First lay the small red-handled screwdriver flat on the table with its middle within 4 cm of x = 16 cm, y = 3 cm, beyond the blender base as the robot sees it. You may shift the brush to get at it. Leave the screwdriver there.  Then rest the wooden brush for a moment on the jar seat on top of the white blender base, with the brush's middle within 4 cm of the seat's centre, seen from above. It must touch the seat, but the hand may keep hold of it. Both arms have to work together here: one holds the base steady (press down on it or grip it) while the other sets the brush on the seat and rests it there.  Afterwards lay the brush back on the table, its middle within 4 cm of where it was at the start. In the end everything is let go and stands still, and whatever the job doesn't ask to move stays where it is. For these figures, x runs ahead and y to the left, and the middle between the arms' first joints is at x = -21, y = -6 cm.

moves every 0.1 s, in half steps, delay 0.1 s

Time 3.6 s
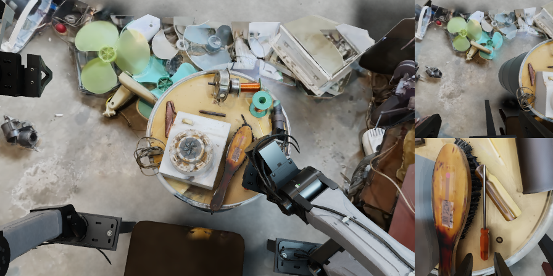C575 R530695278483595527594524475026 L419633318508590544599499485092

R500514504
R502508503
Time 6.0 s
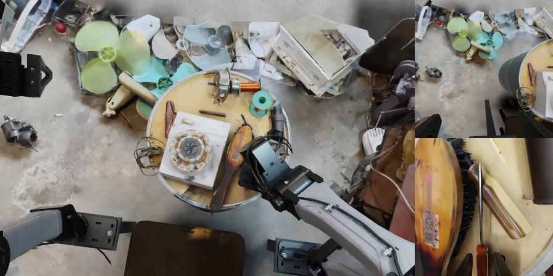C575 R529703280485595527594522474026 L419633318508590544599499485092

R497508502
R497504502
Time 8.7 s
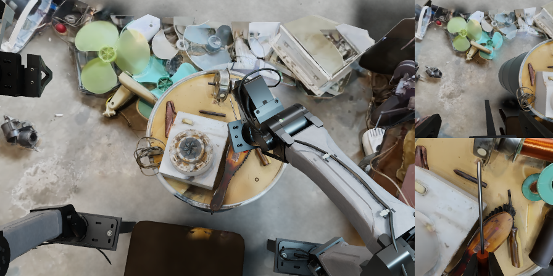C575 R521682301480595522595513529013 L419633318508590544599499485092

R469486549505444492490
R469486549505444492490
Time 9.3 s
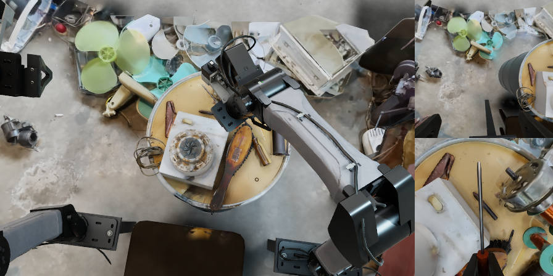C575 R512682314477596518576506565013 L419633318508590544599499485092

R469492542502442492490
R470496539500442493490
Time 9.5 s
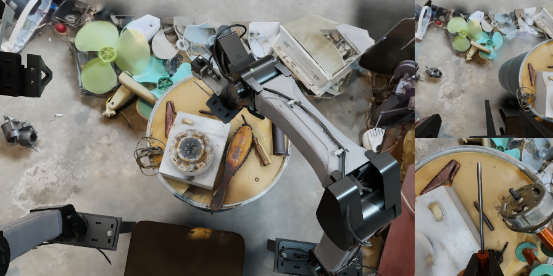C575 R509682320477596517566503575013 L419633318508590544599499485092

R458508535499448491490
R447522532498450489490
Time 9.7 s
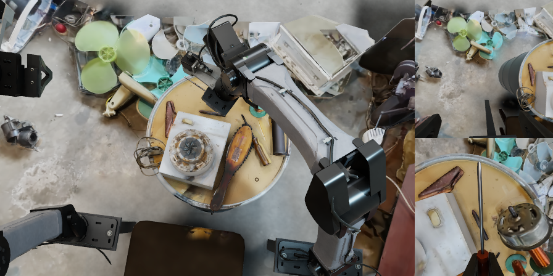C575 R506682324477596516556500583013 L419633318508590544599499485092

R450526521497460490490
R445536510496464489490
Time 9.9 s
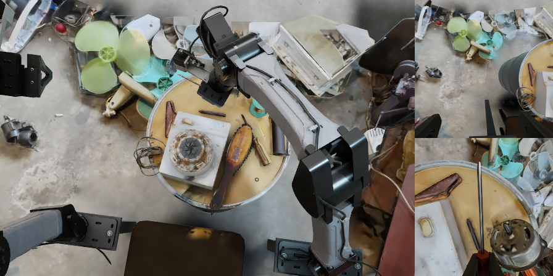C575 R503684329477596515547498588013 L419633318508590544599499485092

R442540505494470487490
R441544507496474489490
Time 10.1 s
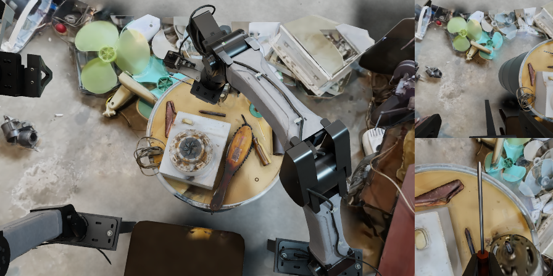C575 R498687331478597512539497592013 L419633318508590544599499485092

R462550502494482487490
R488550491492490484490
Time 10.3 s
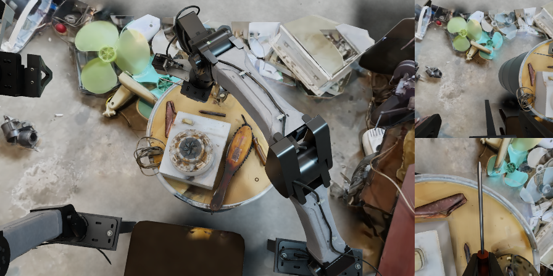C575 R492691333478597511532497595013 L419633318508590544599499485092

R501544490494494483490
R505526492497496488490
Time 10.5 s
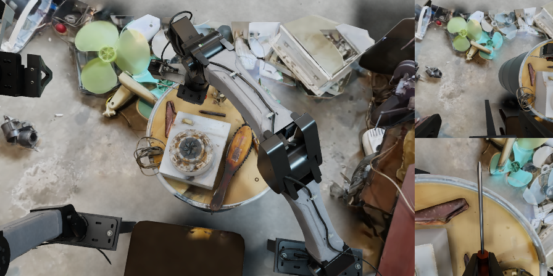C575 R491696332481598508529498596013 L419633318508590544599499485092

R504520495498498489490
R503518493499498491490
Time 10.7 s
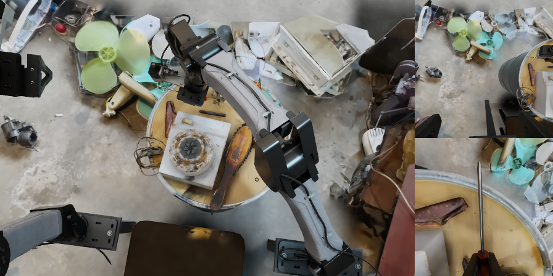C575 R491698332483598507529498596013 L419633318508590544599499485092

R503522493499500491490
R503528493498500489490
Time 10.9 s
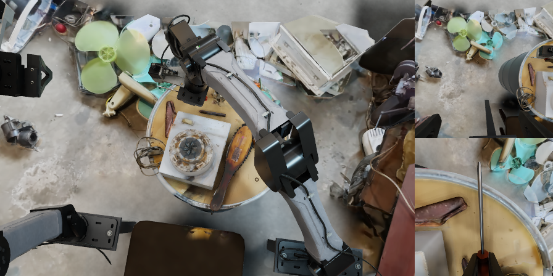C575 R491698332483598508528497596013 L419633318508590544599499485092

R504532491497500490490
R504536491497500490490
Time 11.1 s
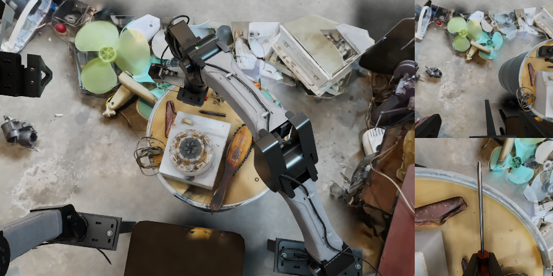C575 R491699332484598508528497596013 L419633318508590544599499485092

R504536491498500492490
R502532492499500494490
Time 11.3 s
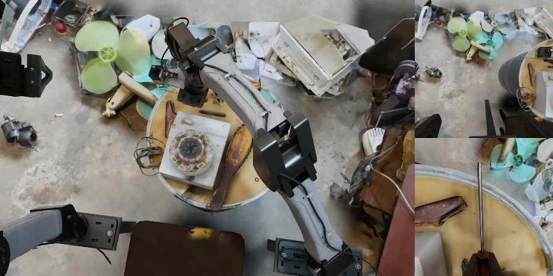C575 R491700332485599507528497596013 L419633318508590544599499485092

R500526493
R500516496
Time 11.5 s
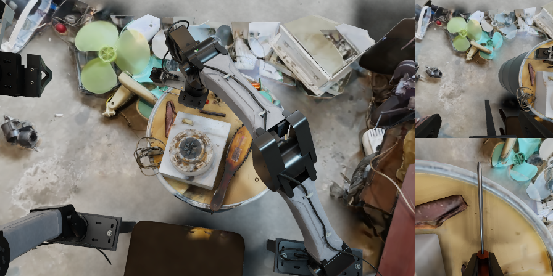C575 R492702331486599506528498596013 L419633318508590544599499485092

R499512498
R500512496
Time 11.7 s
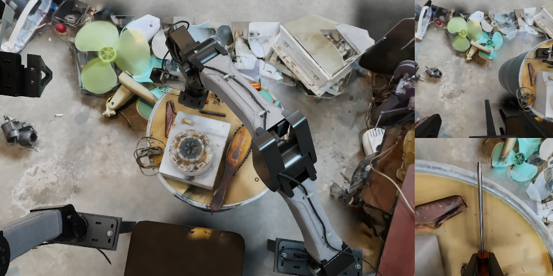C575 R492703331486599507528498596013 L419633318508590544599499485092

R500510496
R502510496
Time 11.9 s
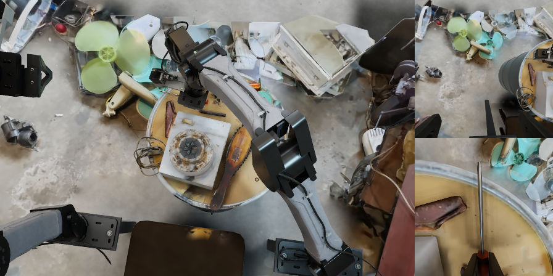C575 R491703331486599507528497596013 L419633318508590544599499485092

R503508498
R503506498
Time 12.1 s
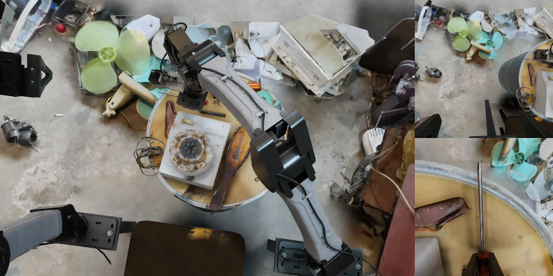C575 R491703331487599507527497596013 L419633318508590544599499485092

R502504499
hold
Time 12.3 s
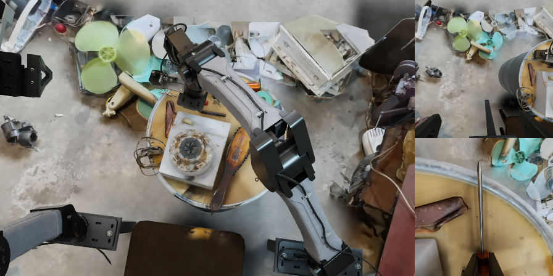C575 R491704331488599507527497596013 L419633318508590544599499485092

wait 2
R500504500
R500506500
R500508500
